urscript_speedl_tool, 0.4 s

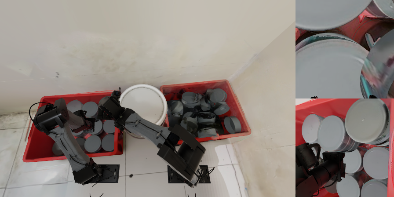R -202 658 230, -54 75 40, 83 54 11, 91. L -406 956 224, -14 96 26, -1 -26 97, 48. Camera 1124, 2 90 43, 100 -2 0

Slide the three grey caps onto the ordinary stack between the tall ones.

speedl(in_tool([0.000, 0.000, 0.000, 0.00, 0.00, 0.00]), a=5) # right
rq_move(0) # right
speedl(in_tool([-0.002, 0.062, 0.017, 0.01, 0.00, 0.00]), a=5) # left
rq_move(119) # left
